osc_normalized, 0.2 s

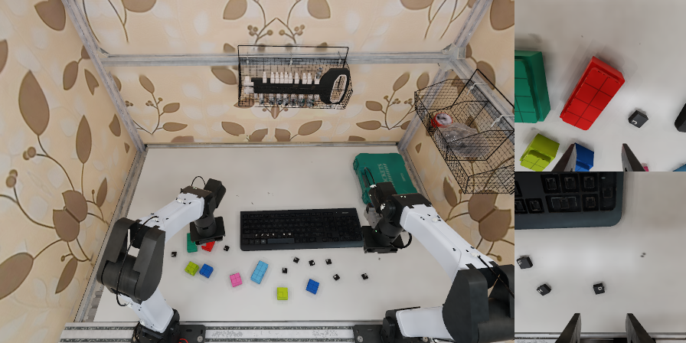R 220 -284 103, -1 1 -100, -1 -100 -1, 36. L 269 212 59, -1 0 -100, 21 -98 0, 36. Camera -123 52 905, 63 1 -78, 0 -100 -1

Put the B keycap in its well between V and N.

[0.000, 0.000, 0.000, 0.000, 0.000, 0.000, 0.23, -0.006, 0.098, 0.010, -0.002, 0.006, 0.234, 0.24]
